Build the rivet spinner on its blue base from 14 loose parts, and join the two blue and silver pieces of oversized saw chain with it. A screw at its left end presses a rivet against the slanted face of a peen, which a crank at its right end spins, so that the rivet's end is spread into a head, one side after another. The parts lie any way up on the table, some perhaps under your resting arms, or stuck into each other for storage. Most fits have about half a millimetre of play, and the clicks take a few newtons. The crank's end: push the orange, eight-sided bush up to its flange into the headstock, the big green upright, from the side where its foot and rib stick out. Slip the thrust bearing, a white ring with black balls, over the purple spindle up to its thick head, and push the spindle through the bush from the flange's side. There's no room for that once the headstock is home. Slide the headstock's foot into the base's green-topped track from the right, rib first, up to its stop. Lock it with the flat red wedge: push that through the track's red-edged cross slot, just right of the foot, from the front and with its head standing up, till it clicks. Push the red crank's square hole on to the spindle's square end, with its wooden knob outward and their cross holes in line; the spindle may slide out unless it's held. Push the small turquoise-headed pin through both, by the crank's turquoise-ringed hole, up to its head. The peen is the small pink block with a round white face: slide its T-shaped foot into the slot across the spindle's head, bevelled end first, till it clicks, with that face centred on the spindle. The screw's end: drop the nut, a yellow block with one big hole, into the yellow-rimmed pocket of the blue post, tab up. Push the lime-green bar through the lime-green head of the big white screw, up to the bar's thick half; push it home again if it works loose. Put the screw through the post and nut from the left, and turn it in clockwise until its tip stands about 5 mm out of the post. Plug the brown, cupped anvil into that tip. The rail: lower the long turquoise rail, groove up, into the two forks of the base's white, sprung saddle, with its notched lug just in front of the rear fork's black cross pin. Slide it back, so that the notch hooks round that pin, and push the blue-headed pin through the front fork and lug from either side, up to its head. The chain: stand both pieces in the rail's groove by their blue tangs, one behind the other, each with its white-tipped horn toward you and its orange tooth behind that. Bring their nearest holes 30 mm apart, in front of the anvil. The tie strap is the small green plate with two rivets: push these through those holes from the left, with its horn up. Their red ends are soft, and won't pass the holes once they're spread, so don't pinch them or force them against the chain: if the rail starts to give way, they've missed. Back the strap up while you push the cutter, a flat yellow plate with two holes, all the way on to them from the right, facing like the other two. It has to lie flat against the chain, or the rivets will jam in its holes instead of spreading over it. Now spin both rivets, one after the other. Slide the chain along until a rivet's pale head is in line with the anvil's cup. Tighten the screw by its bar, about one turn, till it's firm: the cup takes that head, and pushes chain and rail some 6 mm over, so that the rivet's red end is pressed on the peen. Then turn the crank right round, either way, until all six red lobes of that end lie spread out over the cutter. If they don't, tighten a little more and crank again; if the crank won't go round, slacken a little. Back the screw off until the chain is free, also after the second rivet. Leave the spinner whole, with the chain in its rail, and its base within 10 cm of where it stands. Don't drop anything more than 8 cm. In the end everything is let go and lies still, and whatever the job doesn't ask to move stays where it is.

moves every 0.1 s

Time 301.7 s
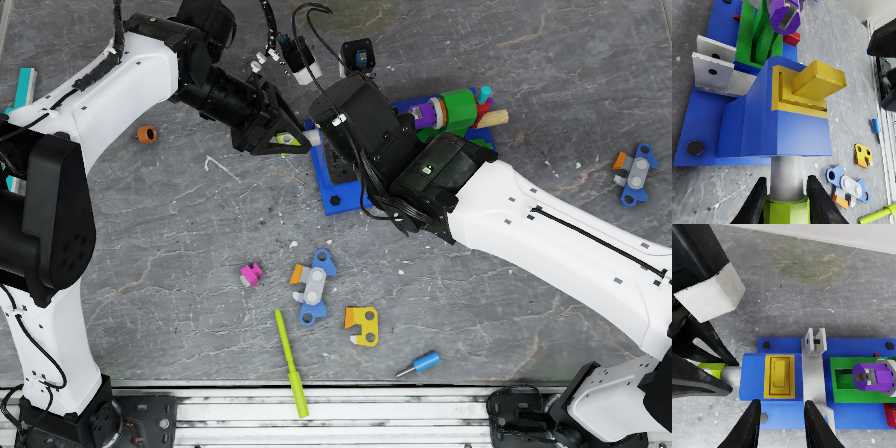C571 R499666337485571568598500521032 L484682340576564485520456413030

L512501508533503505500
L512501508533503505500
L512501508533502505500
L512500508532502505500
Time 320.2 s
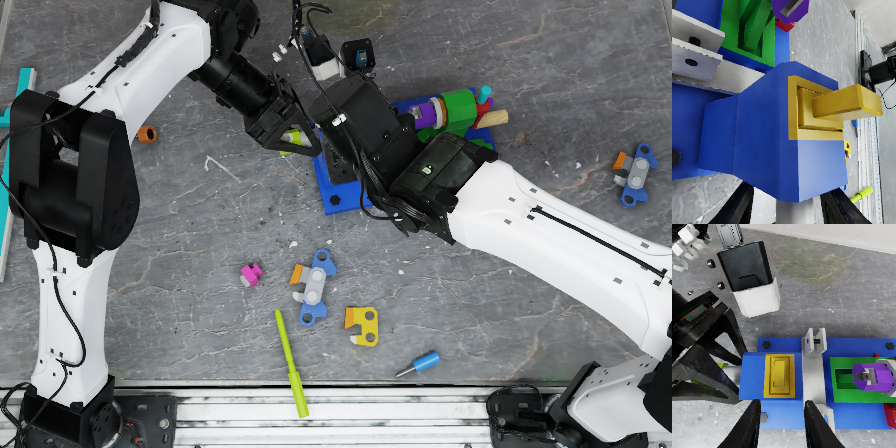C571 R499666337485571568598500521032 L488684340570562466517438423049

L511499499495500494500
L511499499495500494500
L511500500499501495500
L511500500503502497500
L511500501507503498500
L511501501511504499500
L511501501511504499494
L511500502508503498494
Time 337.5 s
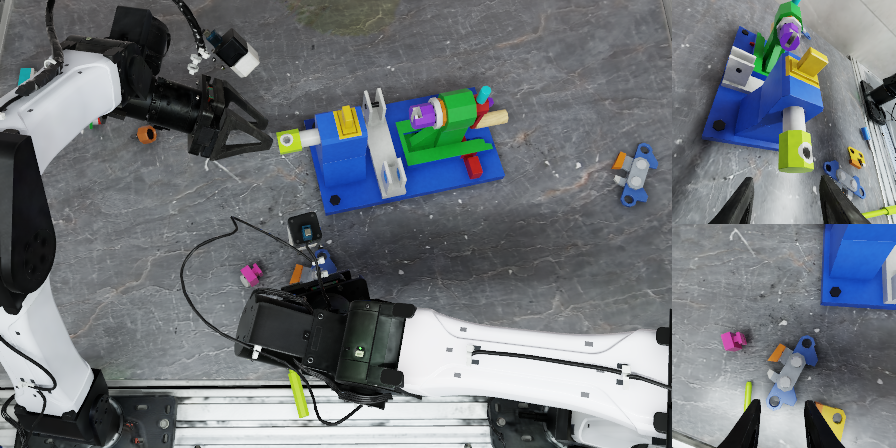C571 R484682288480583553596504529032 L472679342588546492518450416048

R504524461496504494500 L501495496499500496500
R503522462497504495500 L501496496499500497500
R502519462497503496500 L500497496
R500517462497503497500 L500498498
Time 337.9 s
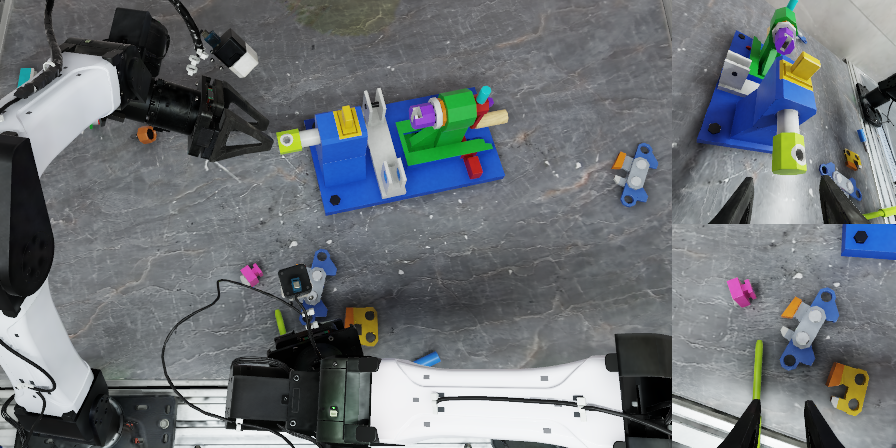C571 R483689275483586549596502529032 L472678341590544492517449416048

R499515465497503497500
R499510475498504498500
R500508479498504498500
R502507482498503498500
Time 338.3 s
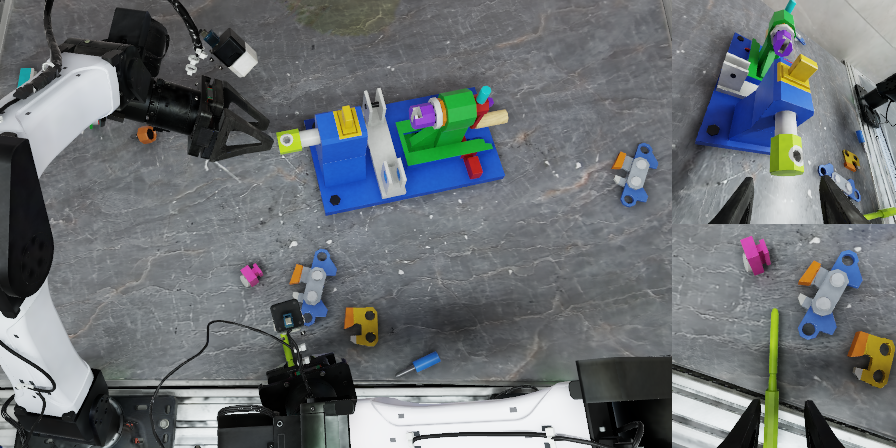C571 R481692266483586547596504528032 L472677341590543492517449416048

R502508481498502497500
R503509482498501496500
R503508485498501496500
R504506488498502496500
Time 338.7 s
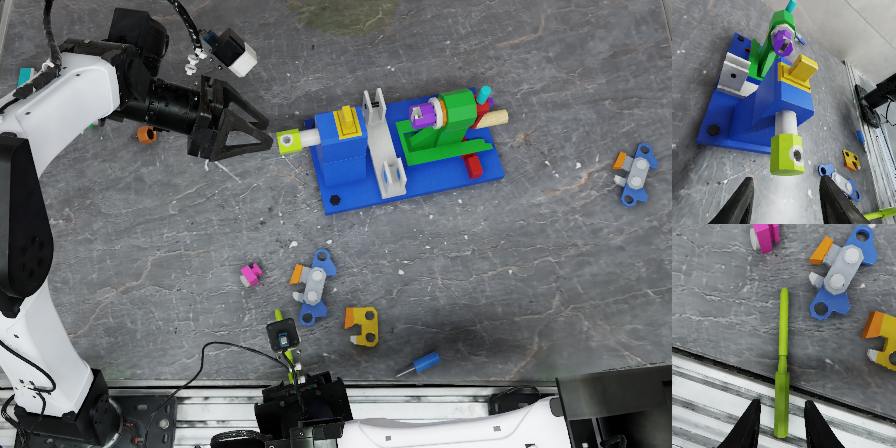C571 R479694261483587546596504528032 L472677341590543492517449416048

R504505489498502497500
R504505490499501497500
R505506489499501496500
R505506490499500496500
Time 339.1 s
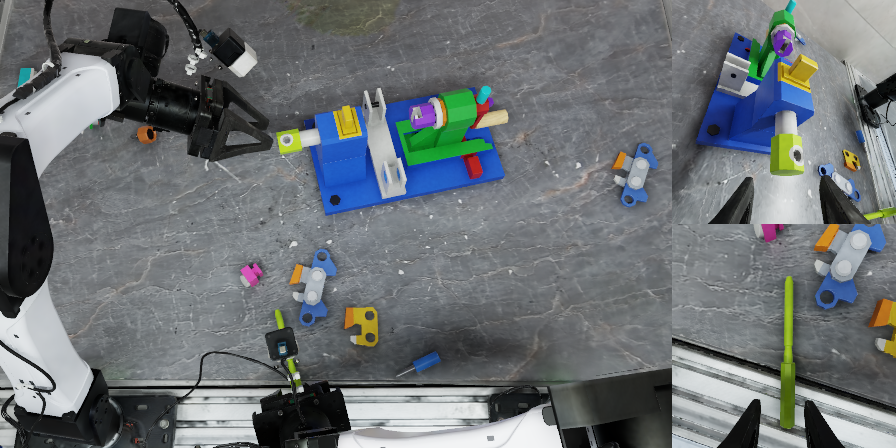C571 R479695258483588545596505528032 L472677341590543492517449416048

R505505493499501496500
R506504496500501496500
R505503497500501496500
R506503498500500496500
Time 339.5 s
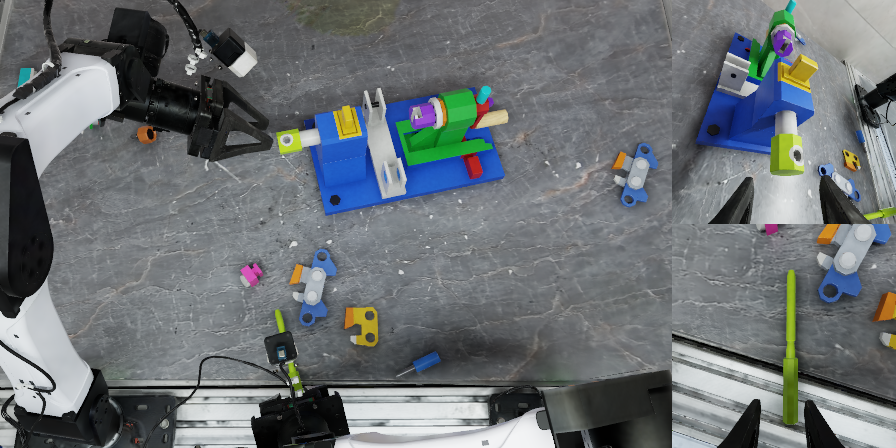C571 R478696257483588544596505527032 L472677341590543492517449416048

R506502498500500496500
R506502498500500496500
R505502498500500496500
R504502499
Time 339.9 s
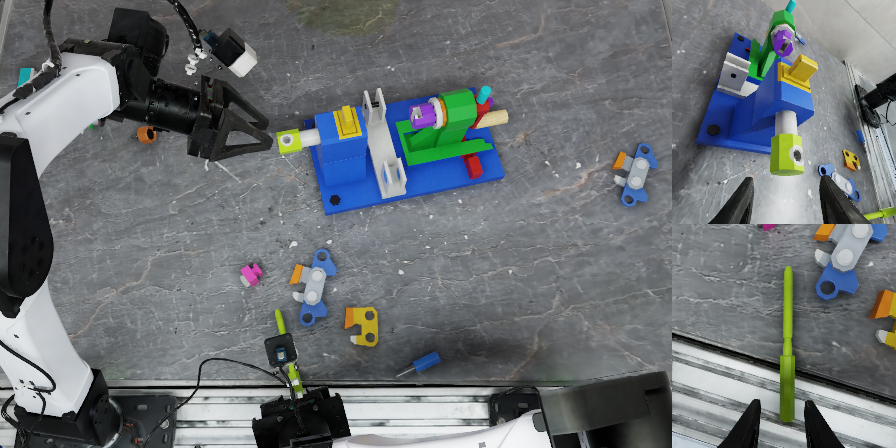C571 R479696257485589544596502527032 L472677341590543492517449416048

R503501500
R502500500
hold
hold
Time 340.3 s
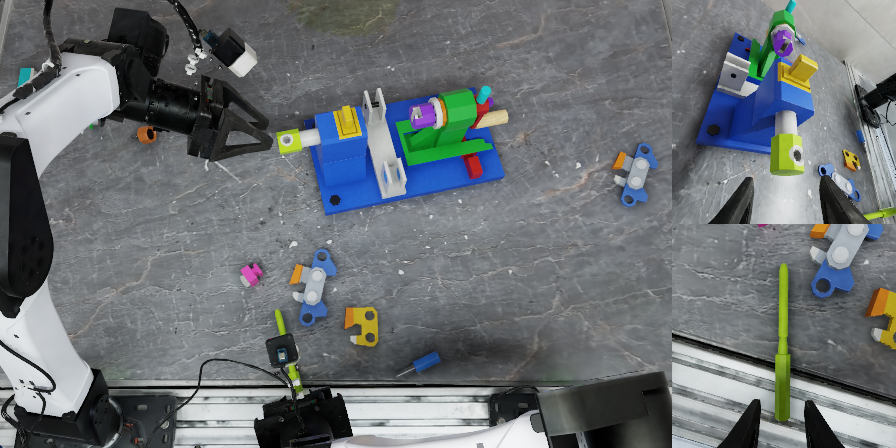C571 R480696257487589544596501527032 L472677341590543492517449416048

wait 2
L507504499498500500500
L513507498
L517509498497501500500
L516507499
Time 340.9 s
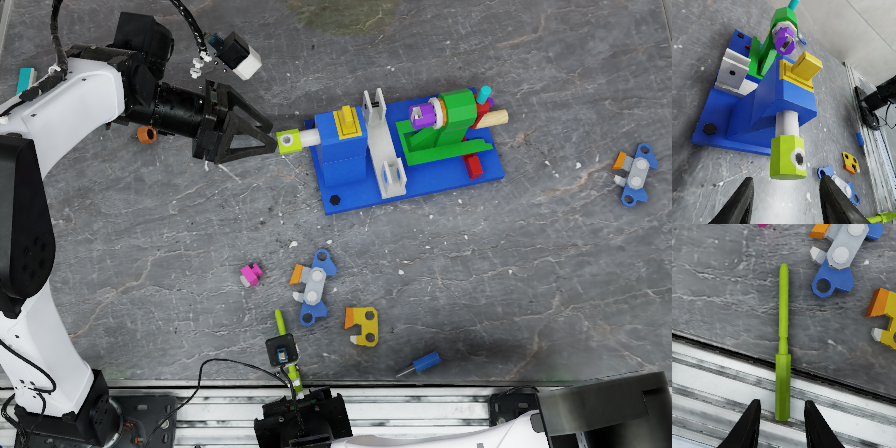C571 R480696257487589544596501527032 L474679340590543491517447417048

L515506501
L512508501
L512509501
L512510500
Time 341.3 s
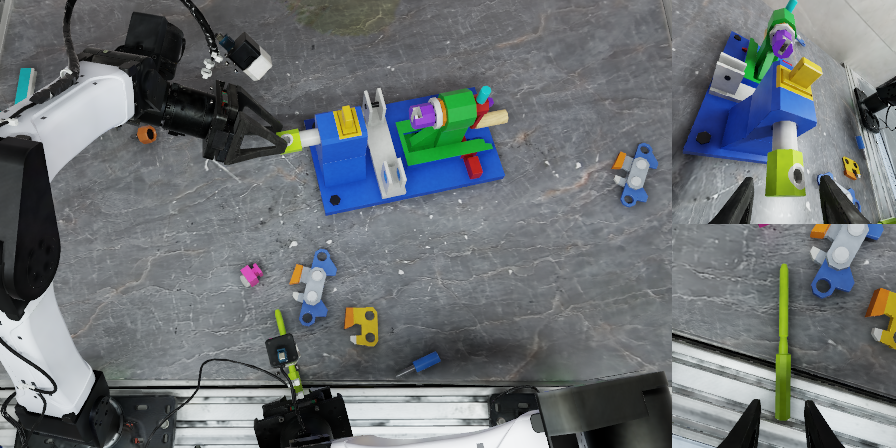C571 R480696257487589544596501527032 L477679340590542491517446417048

L512509500
L511510500
L510510500
L508509501500500501487
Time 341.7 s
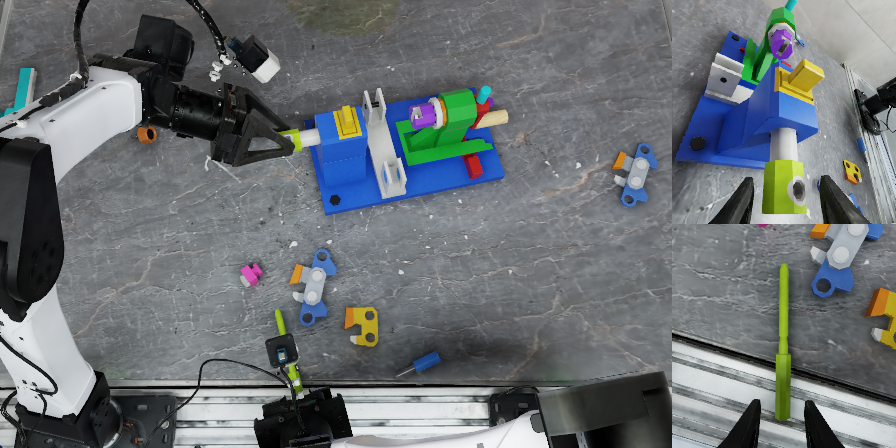C571 R480696257487589544596501527032 L479680340590542491517446417046

L506508501500500501487
L505507501500501501493
L504506501
L504506500
L504506500
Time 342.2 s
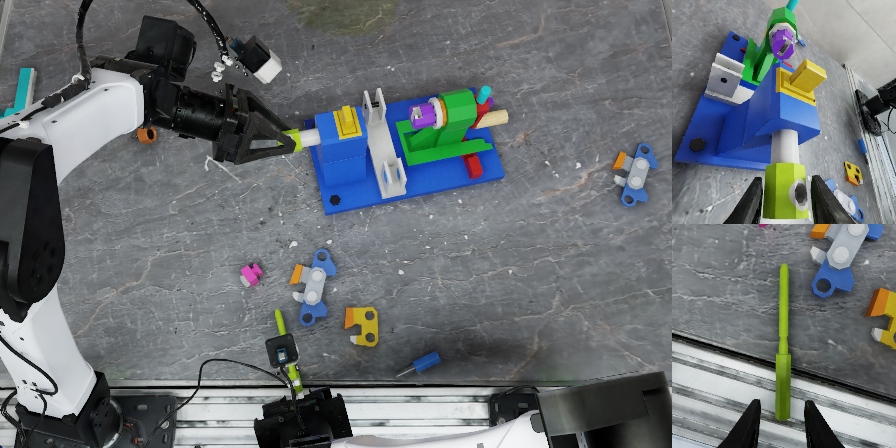C571 R480696257487589544596501527032 L480680340590542491517446418036

L504506501500501501490
L503505501500500501490
L501502502501500500494
L501500503
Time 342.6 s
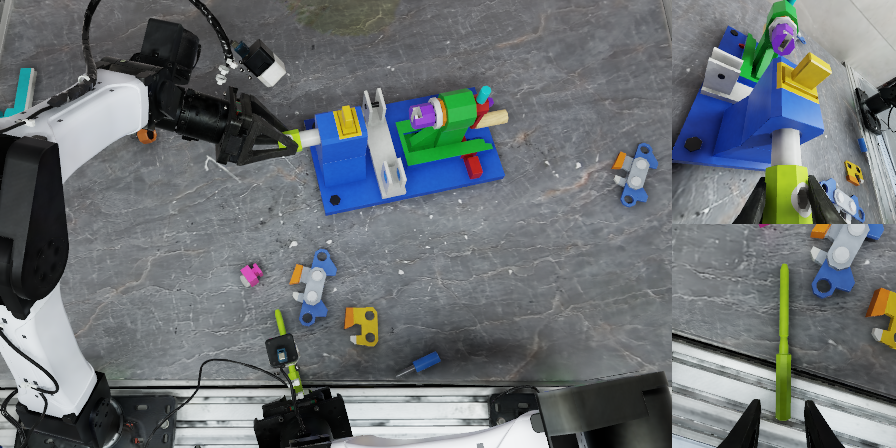C571 R480696257487589544596501527032 L480682340590543490517445418028

L501500503
L501500503
L501500502501500500472
L501500502501500500472
L501500502501500500473
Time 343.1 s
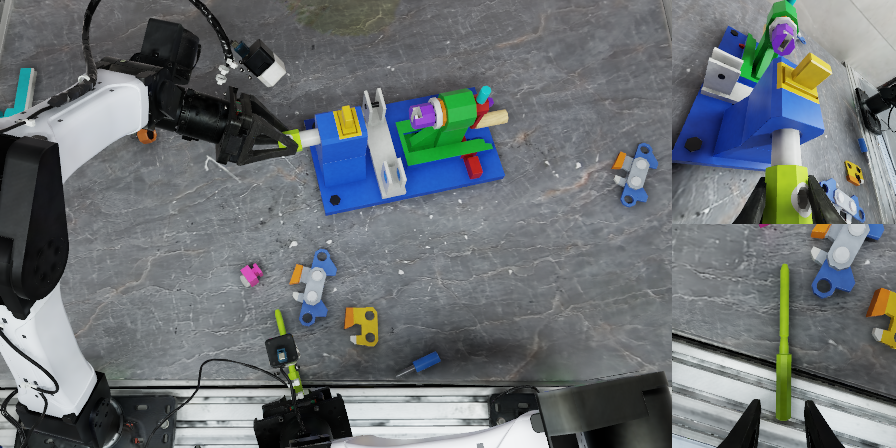C571 R480696257487589544596501527032 L480682340590543490517445418028

L501500502
L501500502
L501500502
L500500502
L501500502
L500500502
L500500502
L500500502
L501500502
L501500502
L502500502509500502504
L503501502517500504500
L504501502525500505500
L504501503531501507500
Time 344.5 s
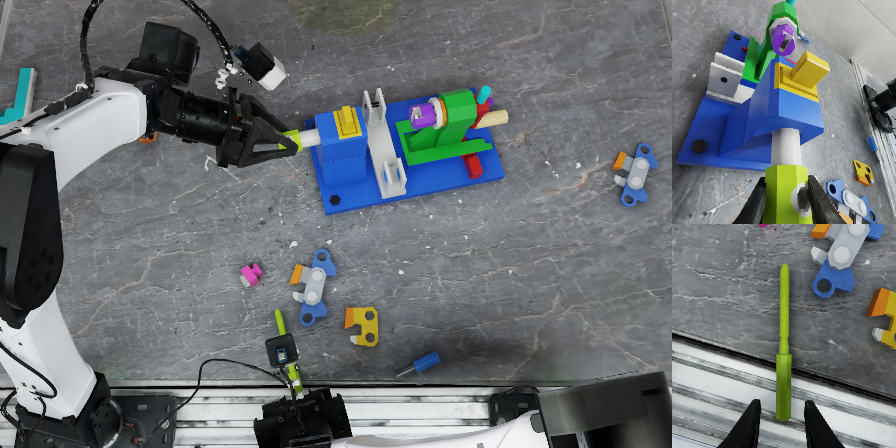C571 R480696257487589544596501527032 L480682340589545495518454413028

L504501503533501508500
L504501504534501508500
L504501504535501508500
L504501504536501508500
